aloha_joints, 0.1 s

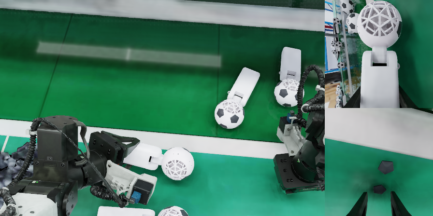R joints -14 93 50 -49 0 -27, 242 -239 20, -2 0 -100, 21 -98 0, 34. L joints 1 63 15 3 35 104, 263 84 64, 60 -56 -58, -59 19 -79, 44. Camera -20 -5 709, 52 5 -85, 10 -100 0
[0.021, 1.101, 0.268, 0.058, 0.608, 1.812, 0.47, -0.248, 1.616, 0.879, -0.850, 0.004, -0.464, 0.36]

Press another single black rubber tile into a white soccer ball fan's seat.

[0.017, 1.142, 0.219, 0.126, 0.599, 1.801, 0.00, -0.252, 1.642, 0.872, -0.817, -0.001, -0.468, 0.36]
